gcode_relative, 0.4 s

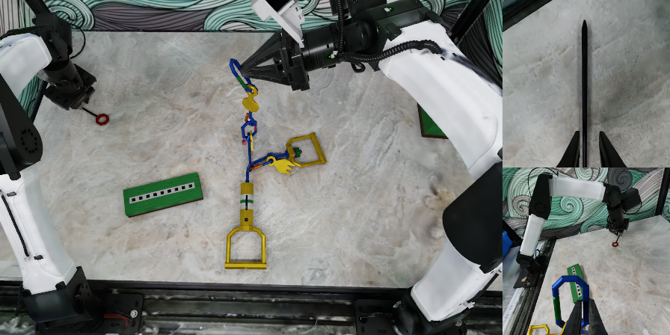R 362 0 294, -8 94 -32, 97 0 -26, 6. L 488 444 22, 13 23 -96, 87 -49 0, 18. Camera -2 -18 698, 42 3 -91, 2 -100 -2

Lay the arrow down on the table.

T1 G91 G1 X0.0 Y0.0 Z0.0 A0.0 B0.0 C0.0 S0.0
T2 G91 G1 X0.7 Y-0.1 Z0.1 A0.0 B0.0 C0.0 S18.0
